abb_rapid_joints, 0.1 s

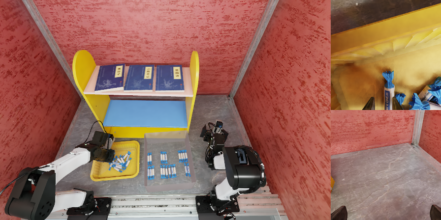R joints -1 91 15 62 11 6, 372 -344 115, 95 -21 -23, -23 -97 -5, 93. L joints -11 75 32 -29 0 -1, 243 256 32, 30 -6 -95, -18 -98 0, 20. Camera -118 -62 887, 63 0 -77, -1 -100 -1
T_ROB_R: MoveAbsJ [-0.9,90.9,14.6,62.5,11.0,6.0], vmax, fine, tool0;
T_ROB_R: g_MoveTo 93.2;
T_ROB_L: MoveAbsJ [-11.2,75.1,32.4,-29.2,-0.4,-1.0], vmax, fine, tool0;
T_ROB_L: g_MoveTo 20.1;

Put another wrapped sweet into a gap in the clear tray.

T_ROB_L: MoveAbsJ [-11.6,76.5,30.5,-26.0,-0.5,-1.2], vmax, fine, tool0;
T_ROB_L: g_MoveTo 21.1;
